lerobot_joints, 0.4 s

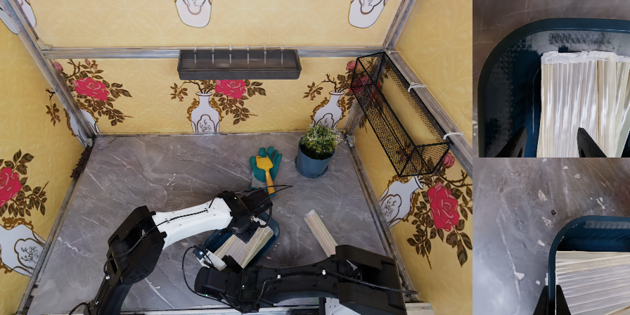R joints 80 87 42 -13 28 23, 142 12 57, 55 35 -76, 69 -70 17, 5. L joints -59 123 96 -51 -11 -18, 268 -70 50, 26 -7 -96, -61 -78 -11, 49. Camera -114 -39 882, 64 -2 -77, -3 -100 0
{"right_j1.pos": 79.9, "right_j2.pos": 87.4, "right_j3.pos": 41.8, "right_j4.pos": -13.3, "right_j5.pos": 27.8, "right_j6.pos": 23.1, "right_grip.pos": 6, "left_j1.pos": -58.5, "left_j2.pos": 123.4, "left_j3.pos": 96.3, "left_j4.pos": -50.9, "left_j5.pos": -10.7, "left_j6.pos": -18.1, "left_grip.pos": 54}

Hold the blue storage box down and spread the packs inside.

{"right_j1.pos": 80.1, "right_j2.pos": 87.9, "right_j3.pos": 42.4, "right_j4.pos": -14.8, "right_j5.pos": 27.8, "right_j6.pos": 23.4, "right_grip.pos": 0, "left_j1.pos": -57.1, "left_j2.pos": 124.8, "left_j3.pos": 96.4, "left_j4.pos": -51.0, "left_j5.pos": -10.6, "left_j6.pos": -18.2, "left_grip.pos": 42}
